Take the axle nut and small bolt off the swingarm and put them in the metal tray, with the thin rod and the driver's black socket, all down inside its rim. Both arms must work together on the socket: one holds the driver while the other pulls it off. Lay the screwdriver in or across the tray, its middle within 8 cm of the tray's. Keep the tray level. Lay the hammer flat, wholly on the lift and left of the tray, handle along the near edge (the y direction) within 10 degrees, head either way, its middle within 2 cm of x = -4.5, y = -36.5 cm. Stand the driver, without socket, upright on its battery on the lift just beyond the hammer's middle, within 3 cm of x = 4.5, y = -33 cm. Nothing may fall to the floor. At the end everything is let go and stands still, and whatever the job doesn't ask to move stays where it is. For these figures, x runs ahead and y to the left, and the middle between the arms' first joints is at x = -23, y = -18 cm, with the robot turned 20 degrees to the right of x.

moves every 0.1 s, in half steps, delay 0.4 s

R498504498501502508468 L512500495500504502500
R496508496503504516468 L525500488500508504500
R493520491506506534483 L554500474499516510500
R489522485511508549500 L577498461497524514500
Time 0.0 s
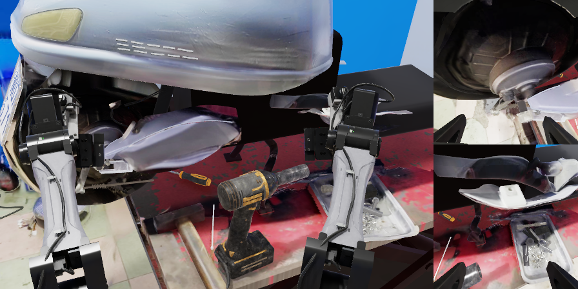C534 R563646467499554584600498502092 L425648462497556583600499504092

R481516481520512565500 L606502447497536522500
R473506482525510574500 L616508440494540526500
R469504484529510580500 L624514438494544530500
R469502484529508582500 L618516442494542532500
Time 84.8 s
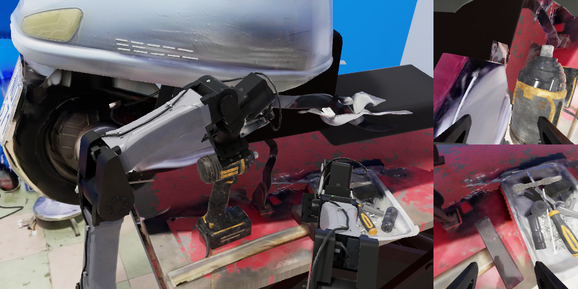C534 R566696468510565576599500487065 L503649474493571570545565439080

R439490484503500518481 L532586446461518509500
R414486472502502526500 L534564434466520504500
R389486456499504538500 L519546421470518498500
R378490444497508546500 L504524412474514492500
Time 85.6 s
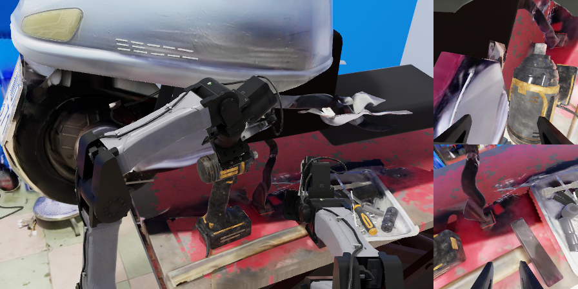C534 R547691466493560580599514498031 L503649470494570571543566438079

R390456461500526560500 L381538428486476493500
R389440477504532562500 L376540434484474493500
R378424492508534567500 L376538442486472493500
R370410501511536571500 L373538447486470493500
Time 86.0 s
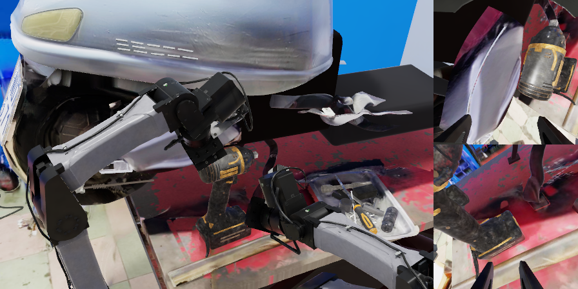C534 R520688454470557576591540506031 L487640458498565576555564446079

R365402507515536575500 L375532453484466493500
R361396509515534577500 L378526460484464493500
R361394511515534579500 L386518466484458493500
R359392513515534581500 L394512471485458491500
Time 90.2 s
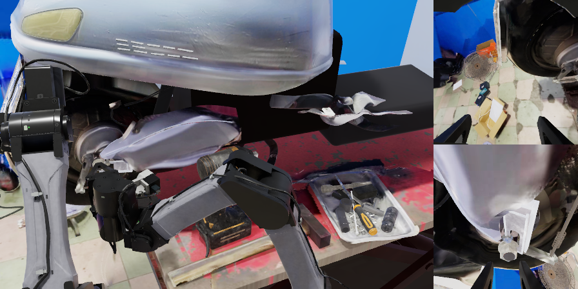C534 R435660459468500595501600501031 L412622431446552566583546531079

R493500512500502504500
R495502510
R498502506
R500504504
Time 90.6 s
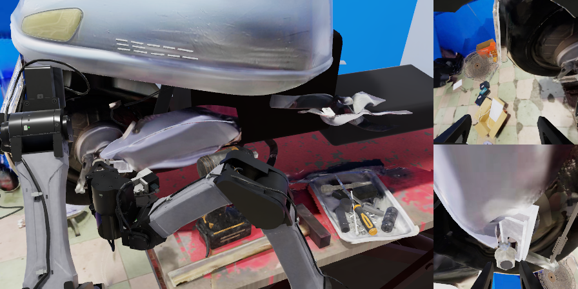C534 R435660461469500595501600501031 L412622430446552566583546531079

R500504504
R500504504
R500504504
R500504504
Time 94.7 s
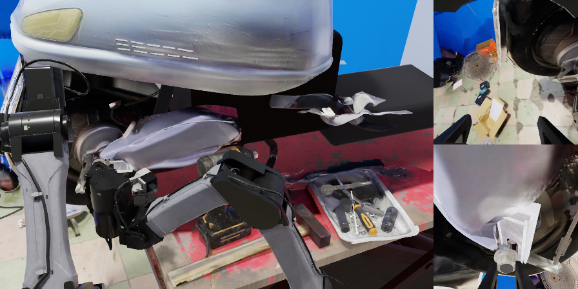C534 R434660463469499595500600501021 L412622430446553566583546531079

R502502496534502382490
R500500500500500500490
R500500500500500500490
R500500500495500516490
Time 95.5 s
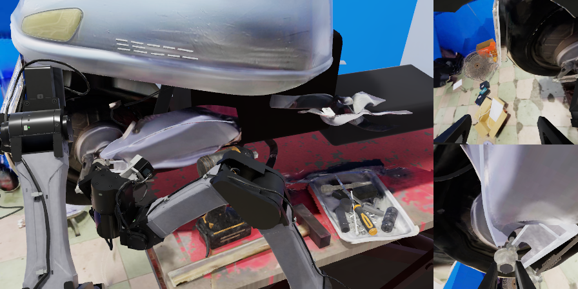C534 R434660463468499595538591514021 L412622430446553566583546531079

R500500498508500472490
R500500498513502457490
R502500496518502441490
R502500496521502433490
R502500494523502429490
R502500494523502427490
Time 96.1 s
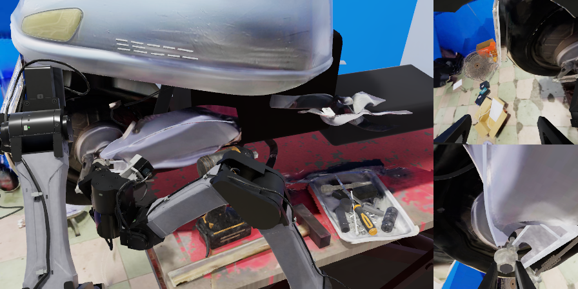C534 R434660463468499595542589515021 L412622430446553566583546531079

R502500494523502427490
R503500492521502427490
R503500492521502429490
R503500492521502431490
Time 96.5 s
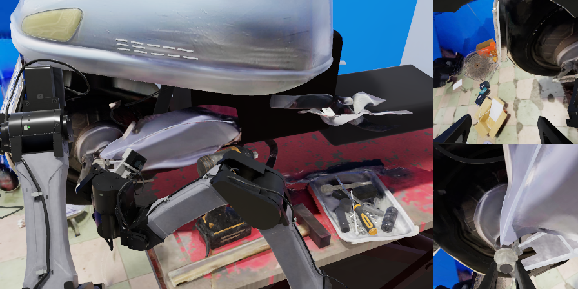C534 R434660463468498595565572523021 L412622430446553566583546531079

R503500490518502441490
R503500492513502449490
R503500490508502464490
R503500490506502476490
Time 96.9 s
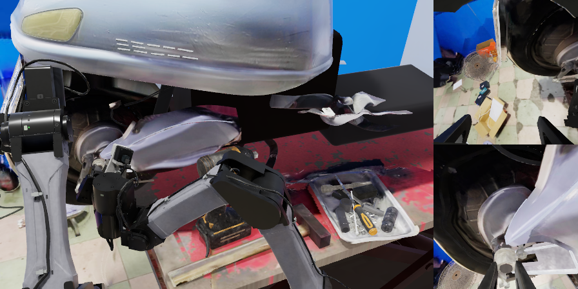C534 R434660463468498595584546530021 L412622430446553566583546531079

R503500486503500484490
R505500482501498486490
R508500474501496488490
R510502467499496490490
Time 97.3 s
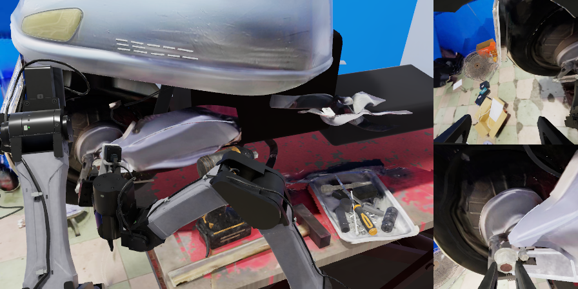C534 R434660462468498595591527532021 L412622430446553566583546531079

R513502455499496490490
R516502445499496492490
R518502443499498492490
R520502443499500492490
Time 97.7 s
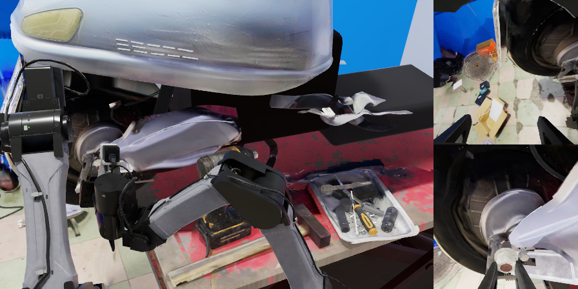C534 R434660462466498594591523534021 L412622430446553566583546531079

R520502445497502492490
R520502447497504492490
R519502449497506492490
R517500451498508494490
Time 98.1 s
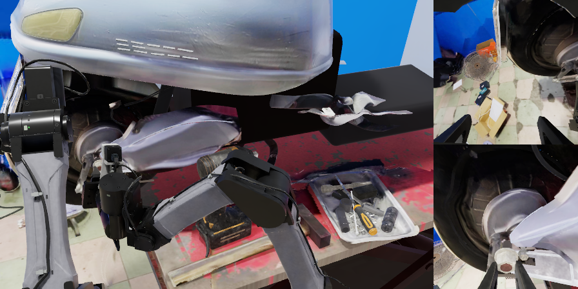C534 R435660462462498592590522538021 L412622430446553566583546531079

R517500453498508494490
R517500455498508494490
R510494465498506496490
R500466474502500506490
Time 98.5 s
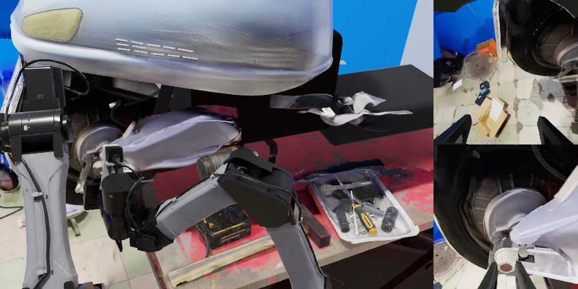C534 R435660461460498592589522539021 L412622430446553566583546531079

R493454480503496514490
R495452490503496516490
R494458496501496514490
R494470498501498512490
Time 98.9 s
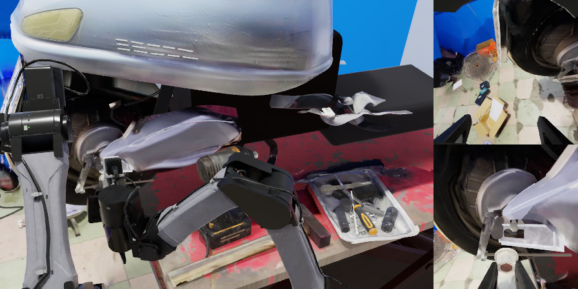C534 R438667457465504594593513534021 L412622430446553566583546531079

R492480497501498510490
R492490497502498506490
R494494498
R494496500
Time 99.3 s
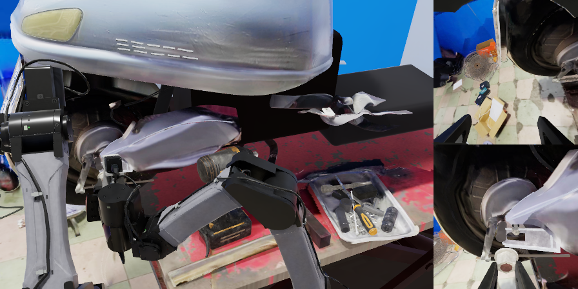C534 R438663455465502594593515535021 L412622430446553566583546531079

R496500500
R496502500
R496506500
R496508500
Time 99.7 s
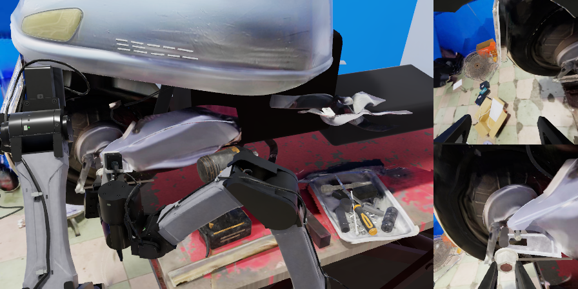C534 R438661455464501593592518535021 L412622430446553566583546531079

R498508500
R498508500
R498508500
R498508500
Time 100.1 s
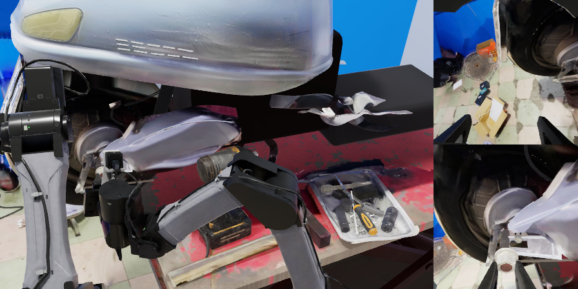C534 R438660455464500593592519535021 L412622430446553566583546531079

R512512495496500500490
R525516490492502499490
R558528478484504501490
R590536468478508503490
R631542467472512504490
R654548470467518508490
R672562479466522506490
R677576488466524504490
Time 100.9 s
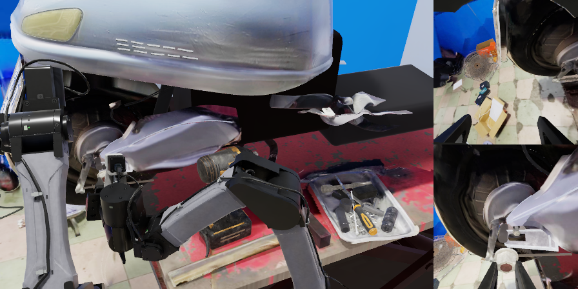C534 R440662452463503593591521535021 L412622430446553566583546531079

R681584496466526502490
R684588502466528498490
R686584510466530498490
R689582517466532496490
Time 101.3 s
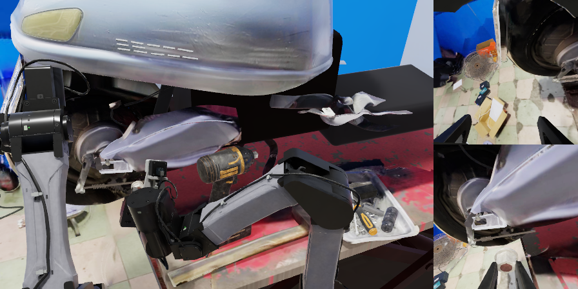C534 R461665447466514593590532528021 L412622430446553566583546531079

R685582520466534494490
R681582520464534492490
R677580524462536491490
R675576526458538491490
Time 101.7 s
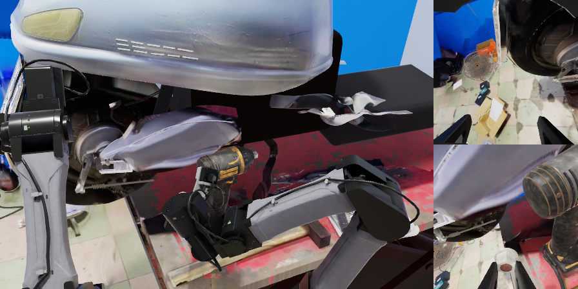C534 R486671447475526593590542513021 L412622430446553566583546531079

R675574526455540491490
R671574522451540491490
R667574517448540493490
R660568513446536496490
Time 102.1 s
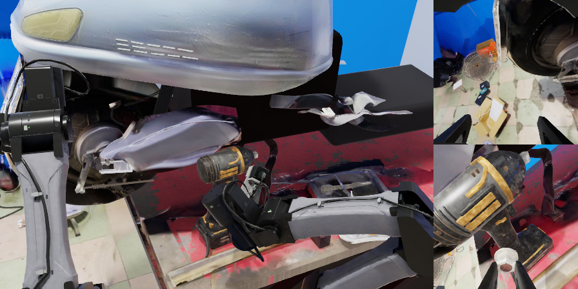C534 R512676453490538592587548489021 L412622430446553566583546531079

R652556512448532502490
R641542516453530509490
R633538519455524513490
R629544519457522517490
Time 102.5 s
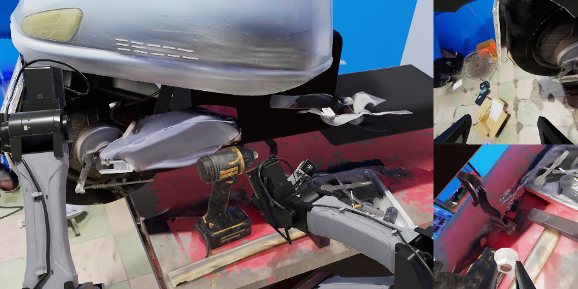C534 R541682461516554582577545455021 L412622430446553566583546531079

R631542517461522519490
R631542517462522522490
R631540515466522524490
R633546515468524524490
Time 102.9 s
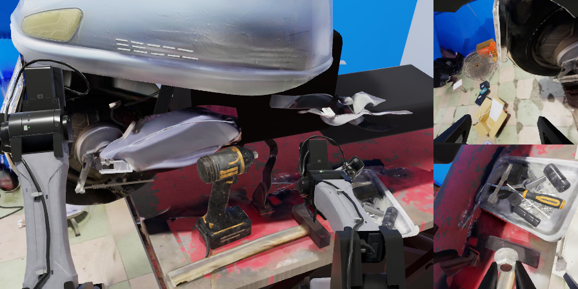C534 R569686466533570563559537428021 L412622430446553566583546531079

R628560509468526526490
R624570504466528528490
R598580497470524528490
R575586489472522526490
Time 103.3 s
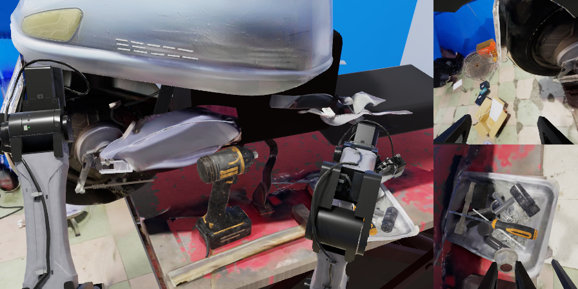C534 R595691472536582544541528413021 L412622430446553566583546531079

R532586478479512521490
R506582476483508517490
R494568476489504511490
R495562480491504509490
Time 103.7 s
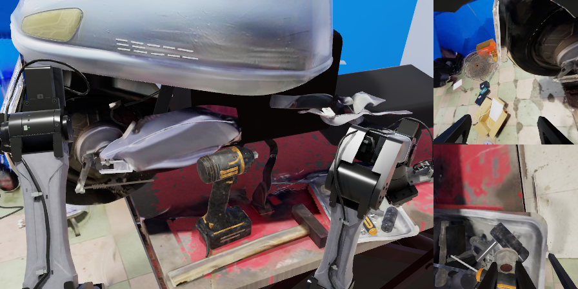C534 R617700477533590529525521405021 L412622430446553566583546531079

R493554478491504509490
R494546476491504509490
R492538473491504507490
R492536471491504507490
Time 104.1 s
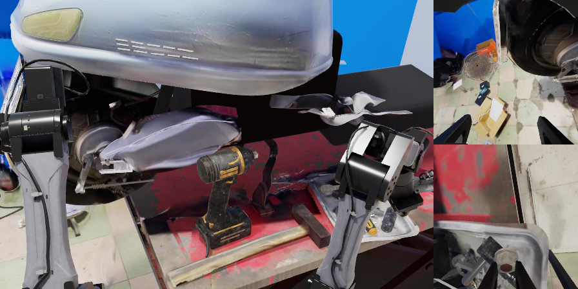C534 R621708478530592524522518404021 L412622430446553566583546531079

R492534471491504509490
R492534471491504509490
R492528475491504507490
R491522481494502506490
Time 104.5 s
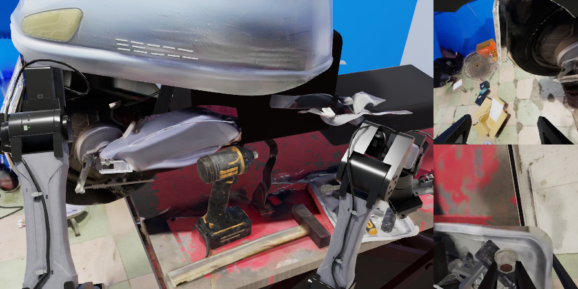C534 R621710478530592524522518404021 L412622430446553566583546531079

R493512489496502504490
R496506494
R496502498
R496502498
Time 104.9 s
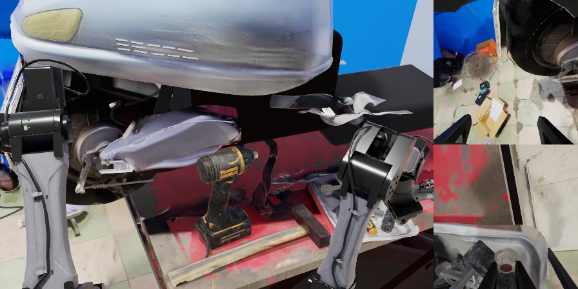C534 R621713476528594522520516403021 L412622430446553566583546531079

hold
hold
R498502498
hold
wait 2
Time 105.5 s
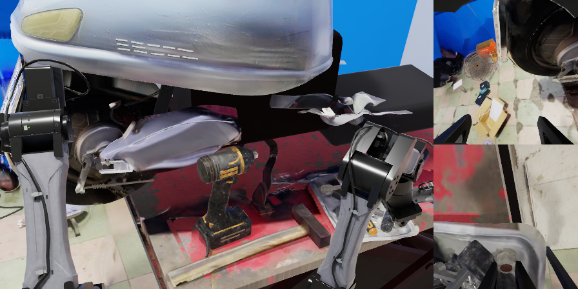C534 R620714475527594521520516403021 L412622430446553566583546531079

hold
hold
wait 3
R500498500500500500514
R500498500500500500513
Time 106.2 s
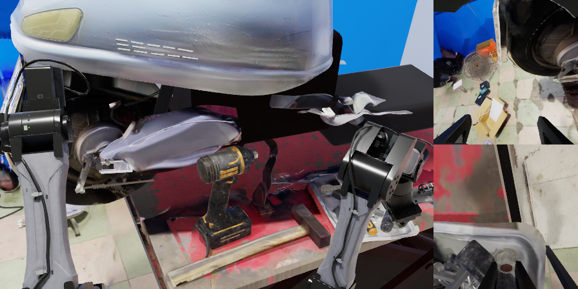C534 R620715475527594520519515403021 L412622430446553566583546531079

R500498500500498500511
hold
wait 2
R500482500504498498500
R498468500506498494500
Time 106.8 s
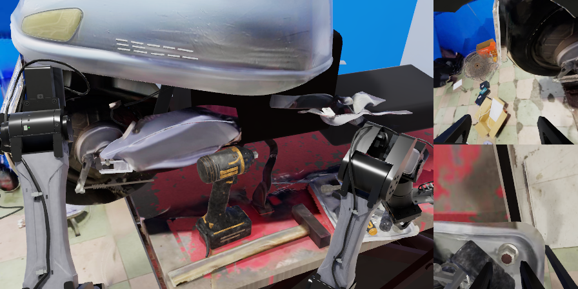C534 R620715475527594520519515403033 L412622430446553566583546531079

R490440499513498489500
R482412497519496483500
R444392492526482470500
R412388494529470458500
R378400496529458450482
R375406504532456442482
R379414504536456440490
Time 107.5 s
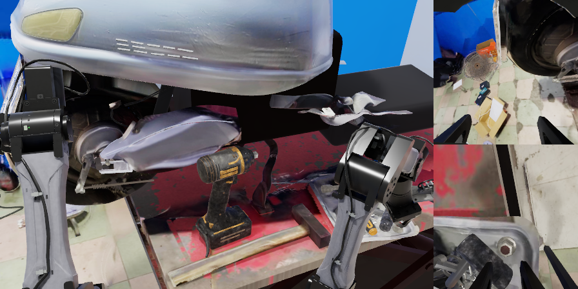C534 R618710473529593523520518404033 L412622430446553566583546531079

R380420502538458440500
R378428498542458443500
R376430494544460445500
R377434488548460447500
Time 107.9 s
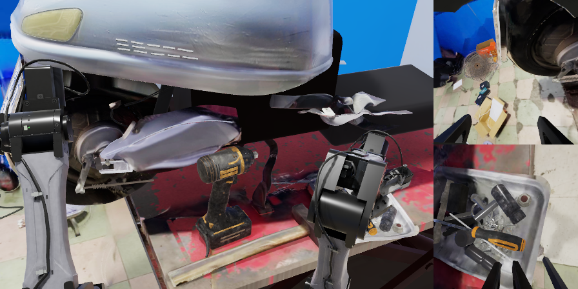C534 R594699469537584541546522414015 L412622430446553566583546531079

R379434484549462451500
R379436478551464455500
R379436474553464459500
R382434468553466463500
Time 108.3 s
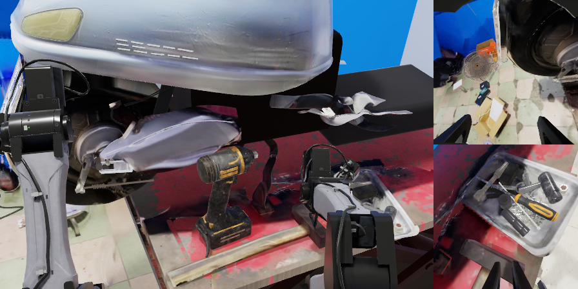C534 R568693466537567564576518438015 L412622430446553566583546531079

R382434464552468467500
R380430462550470473500
R376436462546472475500
R374436461540474477500
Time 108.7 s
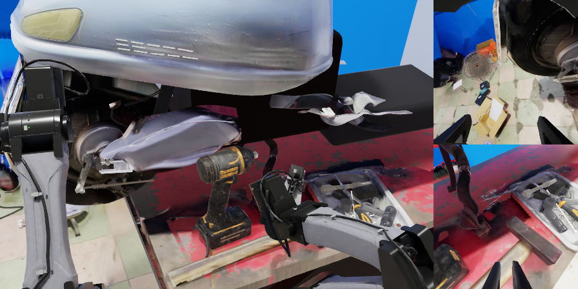C534 R541690461523547585596505472015 L412622430446553566583546531079

R368428465537476482500
R358414470533478488500
R349404476531478492500
R347402484527480492500
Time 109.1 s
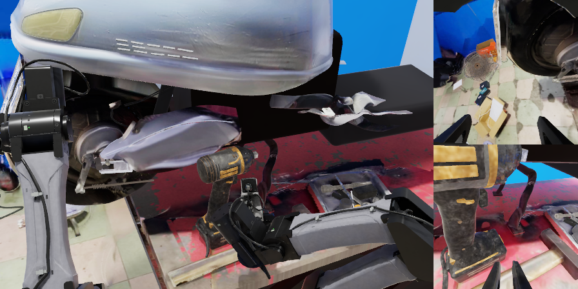C534 R518686453503529596599488501015 L412622430446553566583546531079

R346406488523480490500
R344406498523478488500
R341408503523476486500
R341414515523472484500
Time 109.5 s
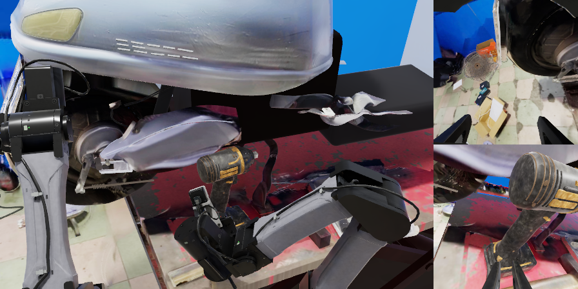C534 R493681448488519597593469517015 L412622430446553566583546531079

R340416523525468482500
R359422535525470484500
R381426542527472486500
R419438545520482495500
